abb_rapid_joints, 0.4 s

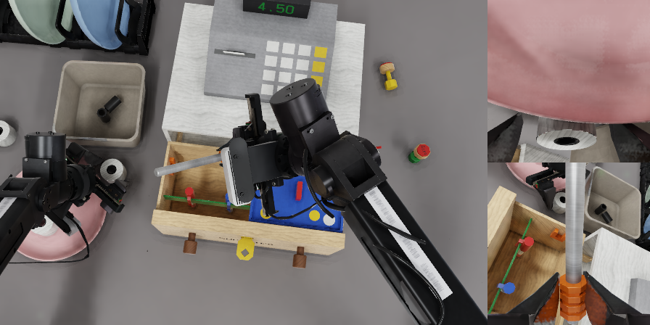R joints 33 107 107 -52 -30 -69, 363 32 230, 15 67 -72, 90 21 39, 20. L joints 2 98 53 -19 20 -145, 376 259 22, 40 -31 -87, 60 80 -1, 68. Camera 160 5 907, 28 0 -96, 6 -100 2
T_ROB_R: MoveAbsJ [33.2,106.7,106.9,-52.4,-29.9,-68.9], vmax, fine, tool0;
T_ROB_R: g_MoveTo 19.9;
T_ROB_L: MoveAbsJ [1.8,97.6,53.4,-19.4,19.8,-144.8], vmax, fine, tool0;
T_ROB_L: g_MoveTo 68.3;

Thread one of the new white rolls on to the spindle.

T_ROB_R: g_MoveTo 0.0;
T_ROB_L: MoveAbsJ [1.7,98.0,53.3,-19.0,19.7,-145.2], vmax, fine, tool0;
T_ROB_L: g_MoveTo 0.0;
